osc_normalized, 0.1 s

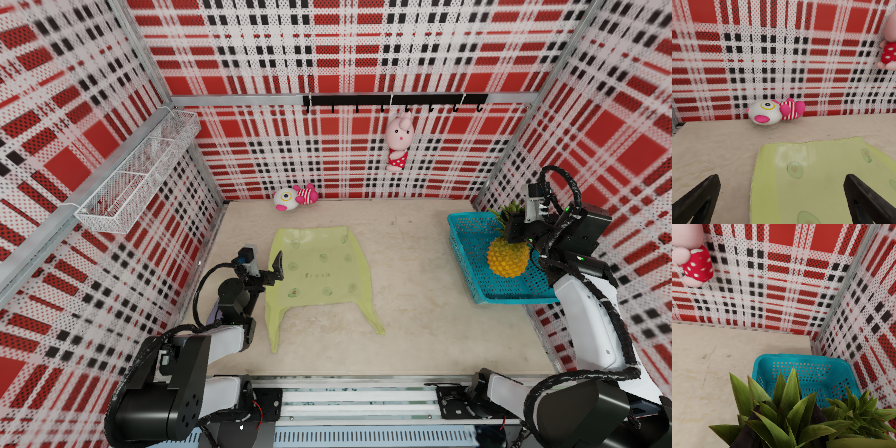R 387 -409 309, 93 -3 -36, 2 -99 14, 28. L 362 275 167, 99 -16 -2, -16 -99 4, 95. Camera -53 57 795, 64 0 -77, -1 -100 -1

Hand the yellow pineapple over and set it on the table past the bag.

[-0.006, 0.077, -0.001, 0.004, -0.001, 0.074, 1.00, -0.003, -0.049, 0.018, 0.012, -0.006, -0.076, -1.00]
